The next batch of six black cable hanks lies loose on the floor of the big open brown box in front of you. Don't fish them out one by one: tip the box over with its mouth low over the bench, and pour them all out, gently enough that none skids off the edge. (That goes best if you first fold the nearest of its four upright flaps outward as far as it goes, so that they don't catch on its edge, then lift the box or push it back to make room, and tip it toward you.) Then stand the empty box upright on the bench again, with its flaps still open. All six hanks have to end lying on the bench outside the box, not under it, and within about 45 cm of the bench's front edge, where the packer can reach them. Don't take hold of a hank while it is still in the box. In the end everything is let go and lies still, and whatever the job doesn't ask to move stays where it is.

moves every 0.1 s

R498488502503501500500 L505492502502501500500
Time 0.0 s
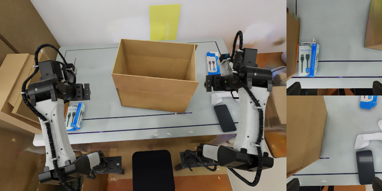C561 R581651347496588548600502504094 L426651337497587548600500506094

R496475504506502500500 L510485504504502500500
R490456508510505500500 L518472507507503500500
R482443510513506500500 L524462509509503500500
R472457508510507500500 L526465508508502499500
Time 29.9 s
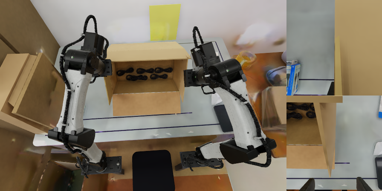C561 R552644350495586552600501507054 L453643361496585553600500508004

R500503501
R500504500
R500504500
R500504500
R500503500
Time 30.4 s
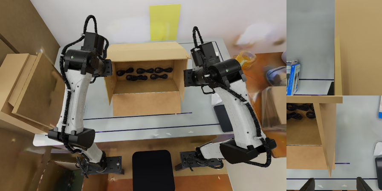C561 R552644350495586552600501507054 L453643361496585553600500508004

R500503500
R500503500
R500502500
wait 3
R495496512500503499500
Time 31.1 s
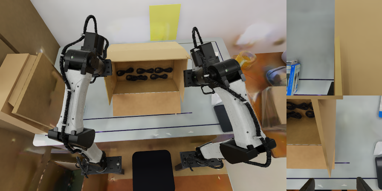C561 R551644350496586551600501506054 L453643361496585552600500508004

R491492523501506499500
R490492535501507498500
R493496537500506498500
R498500529499505498490
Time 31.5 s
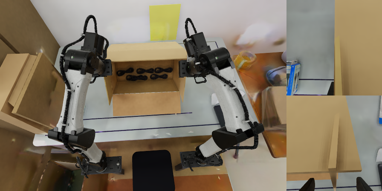C561 R547644362498585552600501502052 L453643361496585552600500508004

R502502522498503498490
R504500510499502498460
R506498503499502498460
R504497498499501498472
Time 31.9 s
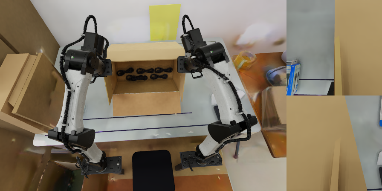C561 R548645367500586551600500499005 L453643361496585552600500508004

R503497497499501498493
R498497498
R498497498
R499498497
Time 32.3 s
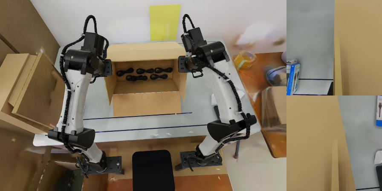C561 R549644367502586551600498499004 L453643361496585552600500508004

R500489499504499501496 L501491503505501501497
R500480502509499501496 L502482504509500501497
R501466506517498501496 L502468507517500501497
R502452510524498501496 L502455510524499501497
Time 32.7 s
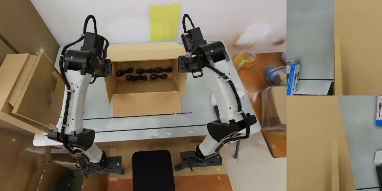C561 R549644367502586551600499499004 L453643361495584554600500508004

R502443512532498501496 L502447512531499501497
R503435516539498501496 L502442517537499501497
R502434519544498501496 L502444522540499500497
R502433522547499500496 L503445526542499500497
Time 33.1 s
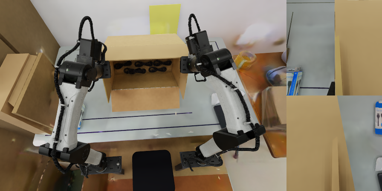C561 R549639366498577563600502500004 L453636359494572569600501508004

R502435525548500500496 L503447528543499500497
R501434525549501500496 L504446529544499500497
R501434524551501499496 L504446528545499499497
R502431522553501500496 L504444526546499499497
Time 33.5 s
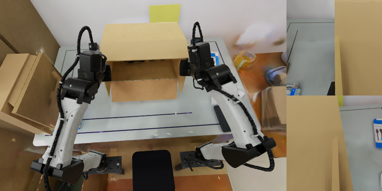C561 R549640368497562578600503501004 L453636361492555583600501508004

R503431519555501499496 L504444524547499499497
R503430517556502499496 L505443521549500499497
R503426514549502499496 L505440518542500498497
R503424510543502499496 L504436514535501498497
